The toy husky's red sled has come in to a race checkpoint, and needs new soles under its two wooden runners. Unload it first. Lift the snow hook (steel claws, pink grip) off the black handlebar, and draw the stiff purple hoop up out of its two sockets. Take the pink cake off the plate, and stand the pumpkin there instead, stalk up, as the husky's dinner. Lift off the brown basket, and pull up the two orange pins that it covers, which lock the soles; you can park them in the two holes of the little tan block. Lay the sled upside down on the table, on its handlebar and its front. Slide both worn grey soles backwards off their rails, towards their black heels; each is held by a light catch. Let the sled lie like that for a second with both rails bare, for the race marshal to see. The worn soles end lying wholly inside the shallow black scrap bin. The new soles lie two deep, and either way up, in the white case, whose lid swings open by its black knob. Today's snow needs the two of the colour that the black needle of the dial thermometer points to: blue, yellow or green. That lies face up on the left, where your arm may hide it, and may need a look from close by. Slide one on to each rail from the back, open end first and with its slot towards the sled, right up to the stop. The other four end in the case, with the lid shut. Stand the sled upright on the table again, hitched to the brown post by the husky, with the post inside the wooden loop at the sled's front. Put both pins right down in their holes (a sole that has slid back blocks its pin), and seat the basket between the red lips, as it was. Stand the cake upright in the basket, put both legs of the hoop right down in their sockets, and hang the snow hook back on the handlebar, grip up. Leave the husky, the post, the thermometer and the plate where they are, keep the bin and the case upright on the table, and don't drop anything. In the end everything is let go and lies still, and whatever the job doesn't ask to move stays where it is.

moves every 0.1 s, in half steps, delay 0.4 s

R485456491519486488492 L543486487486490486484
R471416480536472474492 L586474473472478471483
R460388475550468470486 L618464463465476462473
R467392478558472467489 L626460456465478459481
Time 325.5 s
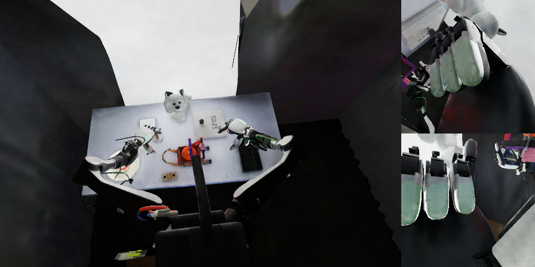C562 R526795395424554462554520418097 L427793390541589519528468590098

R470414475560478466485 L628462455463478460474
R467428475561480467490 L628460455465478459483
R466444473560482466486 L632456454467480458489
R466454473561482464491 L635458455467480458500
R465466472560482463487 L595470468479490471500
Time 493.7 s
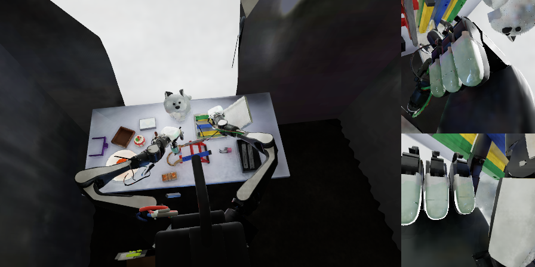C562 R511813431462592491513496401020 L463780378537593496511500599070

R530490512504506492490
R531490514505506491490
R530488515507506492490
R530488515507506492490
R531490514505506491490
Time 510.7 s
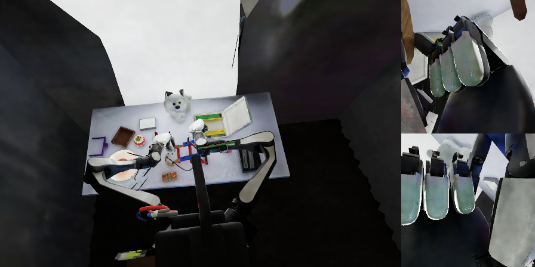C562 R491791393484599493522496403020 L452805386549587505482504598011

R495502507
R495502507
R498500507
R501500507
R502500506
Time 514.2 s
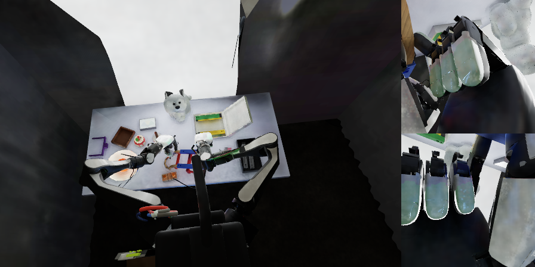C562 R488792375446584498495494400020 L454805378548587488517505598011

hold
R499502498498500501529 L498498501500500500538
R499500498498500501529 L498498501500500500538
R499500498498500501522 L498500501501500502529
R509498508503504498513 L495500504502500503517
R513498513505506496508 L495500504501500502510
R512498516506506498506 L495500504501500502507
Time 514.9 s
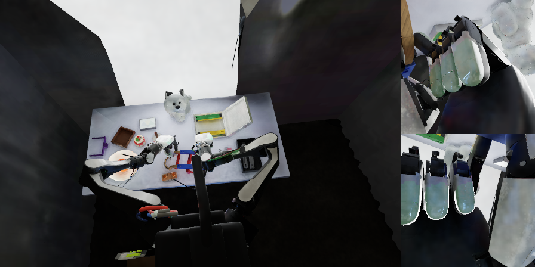C562 R487793373444583496496493400025 L454805378548587487518505598019

R512498516504506499505 L494500505501500502506
R515498516503506498505 L494500505501500502505
R515496516503506498500 L494500505
R537466527502500499500 L474472503500500503500
R558438538498494501500 L452442500497498505500
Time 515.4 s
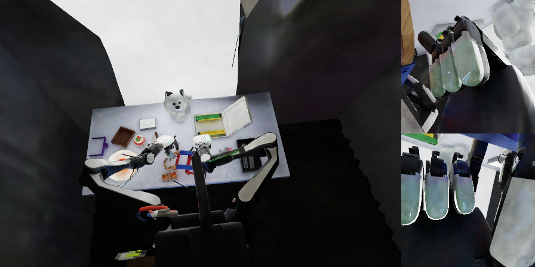C562 R485793372443582494498491400037 L455805377549586486518506598037

R562436568491480512500 L430446486489496509500
R557452595485470517500 L425462473483494511500
R548470602479462522500 L412478453473496511500
R542480602476460524500 L405474445468498505500
R521490588473458527496 L388474456472502500500
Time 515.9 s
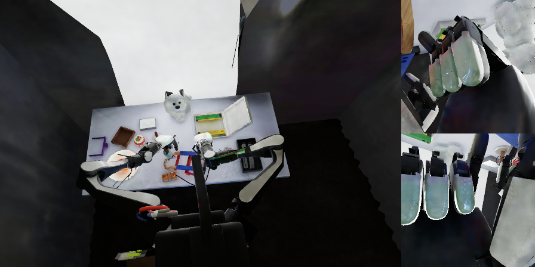C562 R488788371444581483510486401038 L452800376548586482519510598038

R503502572468452528500 L374472470479504496500
R482518555462440530500 L372468486490502487500
R463530547459426535500 L360464491499506486500
R439546536454414542500 L349460512515506493500
R417556524451404551500 L341462528529506505500
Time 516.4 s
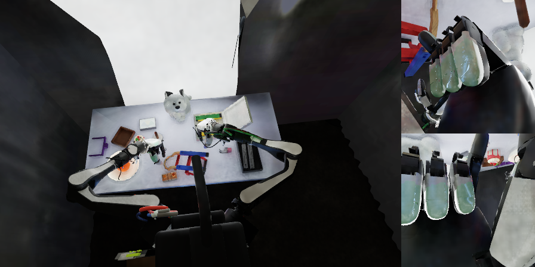C562 R494784385450570449548473417038 L435795363543581461520534592038

R385570499449398558500 L352468538538504519500
R359582476451396564500 L372474538539508527500
R371564475463416560500 L392476547543508532500
R388548474475434555500 L403478554549508536500
R412534475483452546500 L442488533529506523500
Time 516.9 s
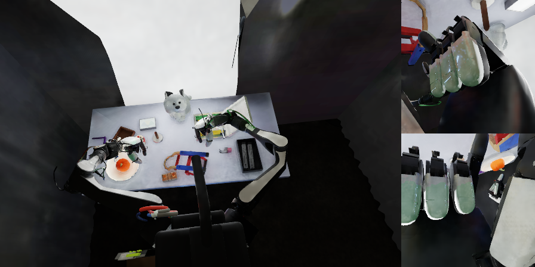C562 R494792388469553421572458444038 L408788364545582465528524593038

R439520477489470531500 L477498506506504511500
R469510484493486513500 L496502498
R499504493497494502500 L496498501
R512500503 L494498502
R521500507 L494498502
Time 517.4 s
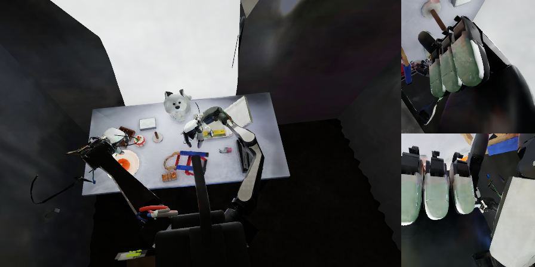C562 R481800387490535407593470479038 L387783375525597493529500596038

R519500505 L495498504
R519500505 L497498502
R518500506 L495496504
R518500506 L494498502
R519500505 L494498502
R519500505 L494498502
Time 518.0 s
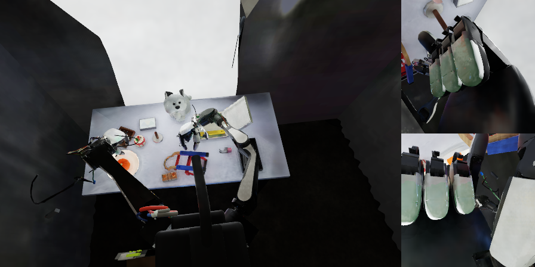C562 R475802384494530405596476486038 L387783374525597492530500595038

R519500505 L494498502
R527502492496502498500 L494498502
R534502478490506497500 L494498502
R534508466492506496500 L494498502
R527510461 L494498502
R523504477 L494498502
R521498494 L494498502
R519498505500498500463 L494498502
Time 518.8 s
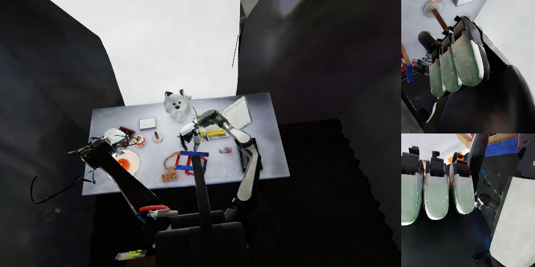C562 R475802382491528404596475483038 L387783374525597492531500595038

R518498506500498500463 L494498502
R517500505502498499477 L494498502
R517502505502498499491 L494498502
R517500505502498499491 L494498502
R517500505502498499491 L494498502
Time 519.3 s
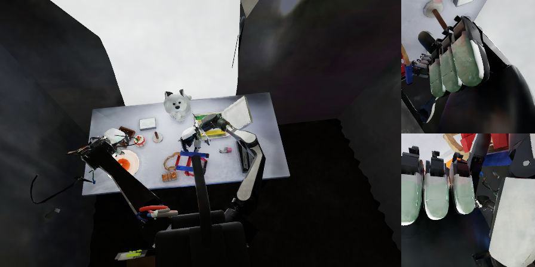C562 R476803376490526404595474483025 L387783374525597492531500595038

R517500505 L495498504
R517500505 L495498504
R516462508529494498491 L495496504
R516422510556490497491 L494498502
R518402514573486499491 L494498502
R523402520573490499491 L494498502
R525422516570492498491 L494498502
R521438511570490498491 L494498502
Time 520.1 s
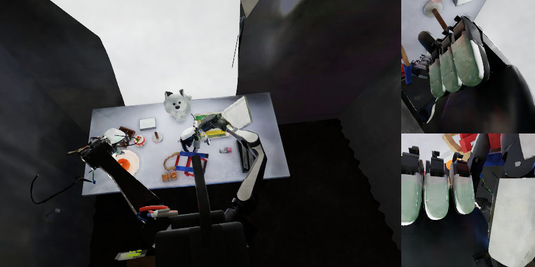C562 R476801375493535407595474483014 L387783374525597492531500595038

R519458511570488498491 L494498502
R516470510572488497491 L494498502
R516486513570490495491 L494498502
R516496513572490494491 L494498502
R514502514575490495491 L494498502
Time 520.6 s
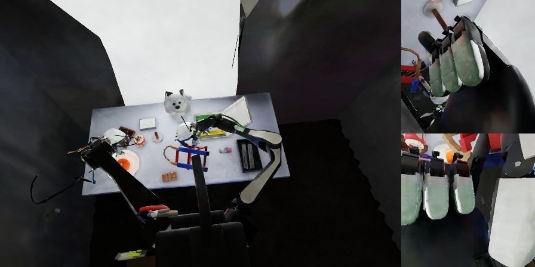C562 R476783378501582443597484480013 L387783374525597492531500595038

R514506517577488495491 L494498502
R510506520585488494491 L494498502
R507504522595486494491 L494498502
R502500522606482495491 L494498502
R496498518620478497491 L495498504
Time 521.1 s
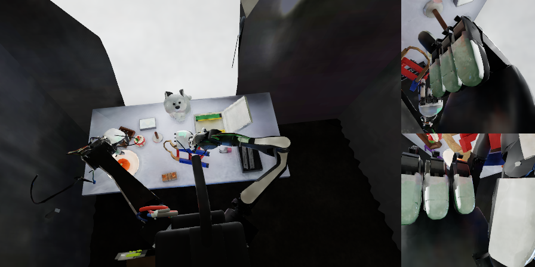C562 R476781379505599491598493481013 L387783374525597492531500595038

R490502513631474498491 L497498502
R479504506641468504491
R471508495646464507491
R463510486648460510491
R456518471639458515491
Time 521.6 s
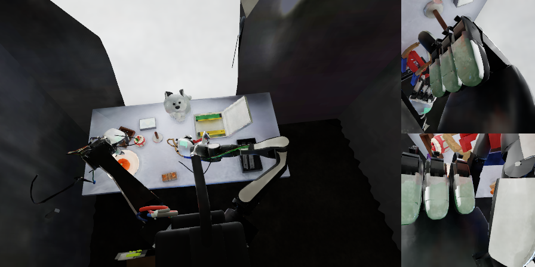C562 R480785381511597522598493481013 L387784374524597492530501595038

R455526456627456519491
R459538435597462520491
R466550422572466520491
R475560410538474519491
R484560416510484513491
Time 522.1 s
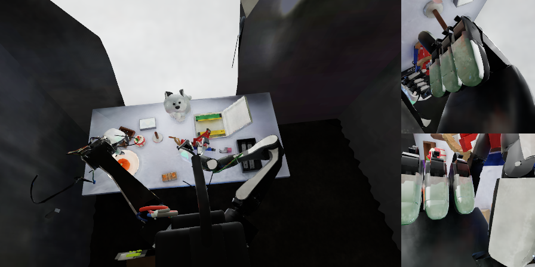C562 R481791387516572567599490487013 L387783374524597492531500595038

R494562441487494506491
R499560463478500502491
R505560473479502499491
R508564478478502497491
R511548491483504498491
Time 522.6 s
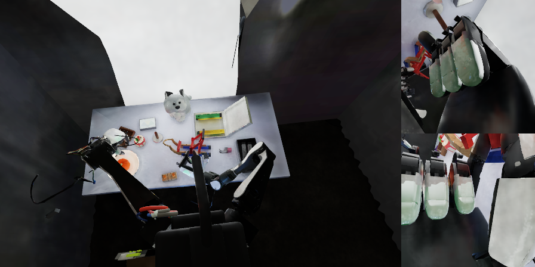C562 R476799376498546589600501501014 L387783374524597492531500595038

R513530500490504497491
R513514510
R514504514
R514500517504504499491
R514498517504506499491
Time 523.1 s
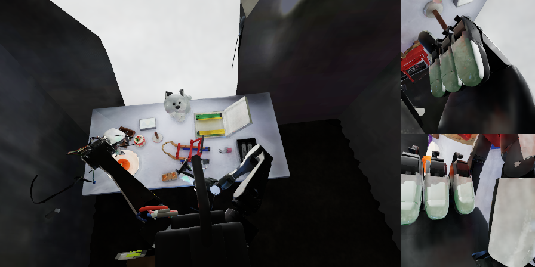C562 R474809368496559581600502503014 L387783374524597492531500595038

R514498517504506499491
R514498517504506499491
R514498517504504499491
R514496517504504499491
R514496517504504499491
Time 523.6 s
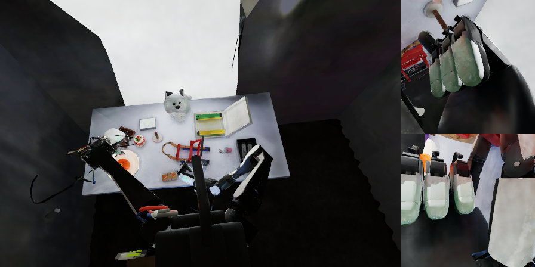C562 R474811367496561579600502503013 L387783374524597492531500595038

R514496517504504499491
R514496517506506501491
R514496517506506501491
R514496517504504502491
R514496517504504499491
R512496519506506501491
R512496519506506501491
R514496517504506499491
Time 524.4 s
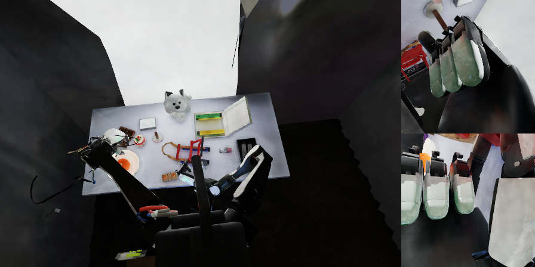C562 R474811367497561579600501503013 L387783374524597492531500595038

R515496519504504499491
R513494520506504501491
R513494520506506501491
R514494517506506501491
R514494517506506501491
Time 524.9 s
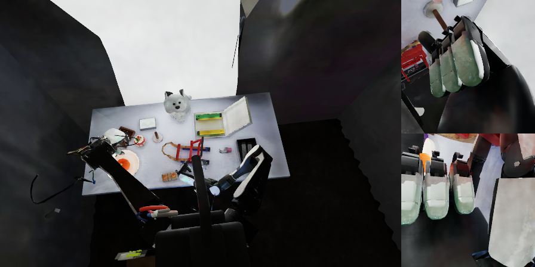C562 R474811367497561579600501503013 L387783374524597492531500595038

R514496517504504499491
R512496519504504499491
R512494519506506501491
R512494519506506501491
R512494519506506501491
R514458517504506499491
R514420517504506499491
R508404532504508502491
R497400551511510504491
R487424574514516504491
R479448586512520503491
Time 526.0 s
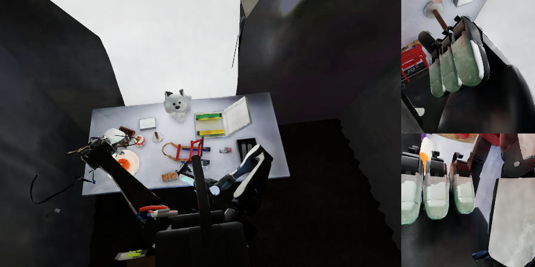C562 R475811367498562579600499503013 L387783374524597492531500595038

R478464576511518501491
R474472577510520503491
R468476579510522503492
R470476572511520501492
R466476570511522501492
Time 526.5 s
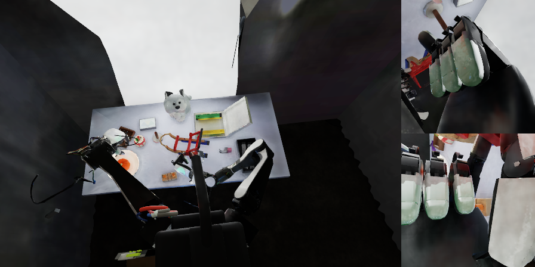C562 R471797375504564577600499495013 L387783374524597492531500595038

R460480572510528503492
R462478565510526503492
R451476551512530503492
R439478543511538501492
R429480507510542503492
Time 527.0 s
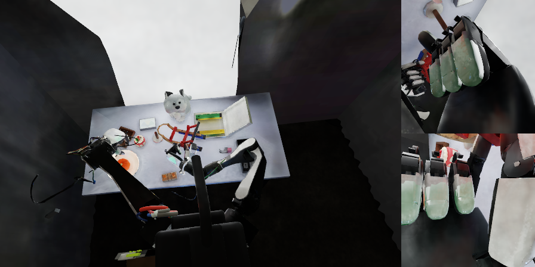C562 R463797388515564575598499481013 L387783374524597492531500595038

R428478473508540504492
R448480470507526502492
R458486459507520502492
R474486464510522500492
R485484471510524500492
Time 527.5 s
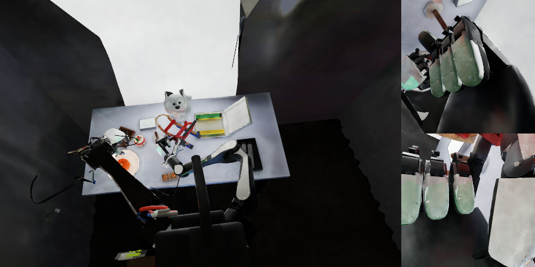C562 R451796396535563569589499455013 L387783374524597492531500595038

R490482480510516500492
R492482486510514500492
R498484491510514500492
R502486496509514498492
R504486499509512498492
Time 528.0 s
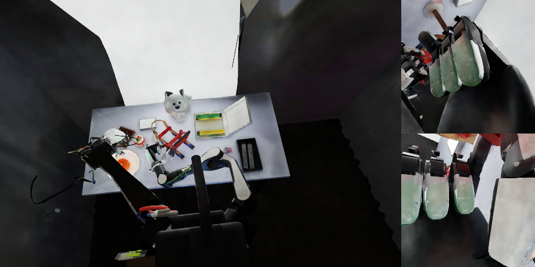C562 R441798384543564563583499444013 L387783374524597492531500595038

R507486502509512498492
R507484502510512500492
R508486504510512500492
R508486504509512498492
R511486507509510498492
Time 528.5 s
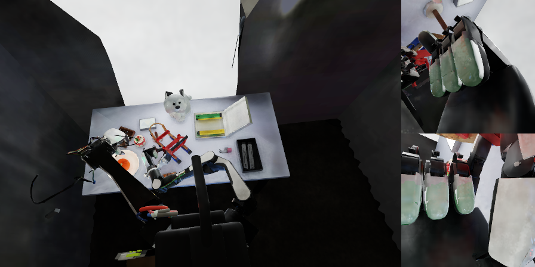C562 R438799379546564561580499440013 L387783374524597492531500595038

R513484513509508498492
R515482516509508498492
R518482519509508498492
R518482519509508498492
R516482520509508498492
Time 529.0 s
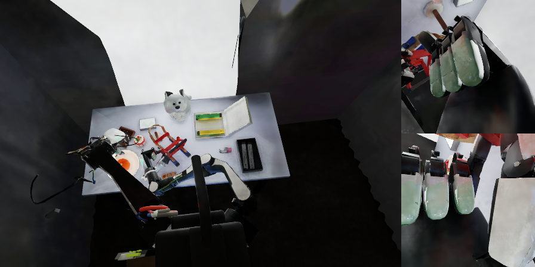C562 R436799376548564560578500438013 L387783374524597492531500595038

R516482520509508498492
R517480522510508500492
R516480520510508500492
R516480520509508498492
R518480519509508498492
R516480520509508498492
R516480520510508500492
R516480520510508500492
R511500524510508497492
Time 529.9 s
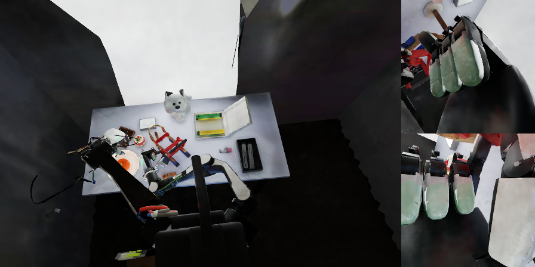C562 R436800376548564560578499438013 L387783374524597492531500595038

R508518529510508497492
R508516527509506498492
R512514521509506498492
R515514519509506498492
R513508520510506497492
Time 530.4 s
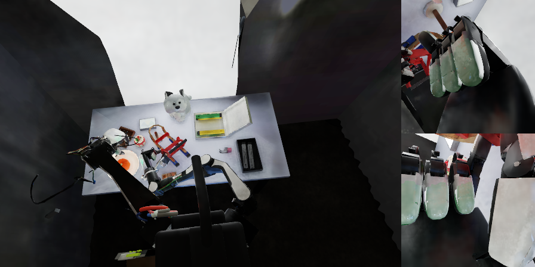C562 R436800376548564560578500437013 L387783374524597492531500595038

R515506519510506497492
R515502519510506497492
R515492519509506498492
R515490519509508498492
R515496519509508498492
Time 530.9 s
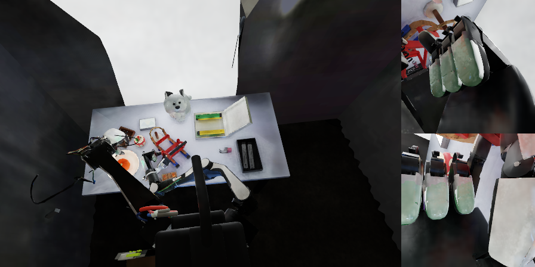C562 R435809377548564560578500437013 L387783374524597492531500595039

R515500519509506498492
R515502519509506498492
R516498518507506499492
R516496518507506499492
R515494516504506499492
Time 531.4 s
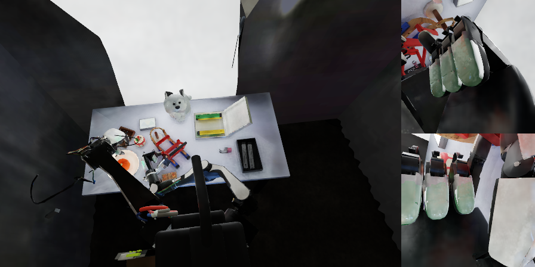C562 R435811378549563560578501437013 L387783374524597492531500595039

R515494516504506499492
R515492516506506501492
R516494518506506501492
R516494518506506501492
R515494516504506499492
